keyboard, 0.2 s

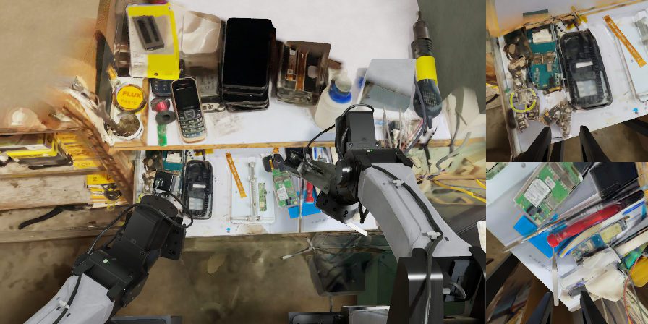R 175 804 192, 0 100 8, 51 -7 86, 28. L -139 808 151, 14 84 52, 97 -1 -24, 30. Camera 877, 0 95 31, 100 0 0

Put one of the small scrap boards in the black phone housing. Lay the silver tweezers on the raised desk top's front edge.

R> a1 x1 L> x1
